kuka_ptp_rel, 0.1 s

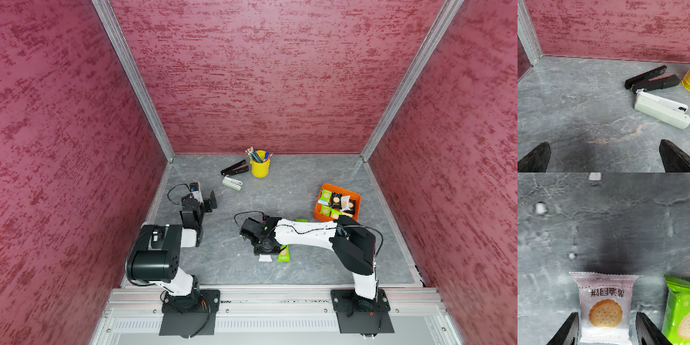R joints 65 114 79 -49 8 64, 182 34 30, 16 2 -99, 1 -100 -1, 47. L joints 0 89 21 52 -2 -4, 397 315 115, 96 5 -28, 7 -100 5, 92. Camera -131 74 893, 64 -1 -77, -1 -100 1

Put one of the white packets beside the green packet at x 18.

R: PTP_REL {A1 0.08, A2 -0.23, A3 -0.30, A4 0.20, A5 0.09, A6 0.11}
R: GRIP(47.9)
L: GRIP(92.0)
